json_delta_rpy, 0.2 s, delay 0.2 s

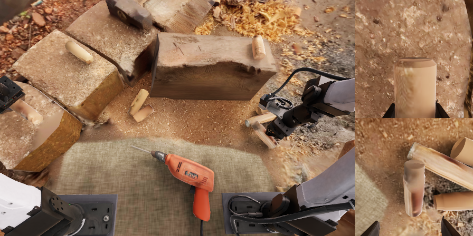R 277 -376 114, 6 9 -99, 67 -74 -3, 66. L 337 520 199, 12 24 -96, 81 -58 -4, 41. Camera 64 -5 768, 36 -2 -93, -1 -100 2

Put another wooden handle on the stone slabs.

{"left": {"position": {"x": -0.3, "y": -0.1, "z": -0.2}, "rotation": {"roll": 0.3, "pitch": 0.3, "yaw": 0.0}, "grip": 0.26}}
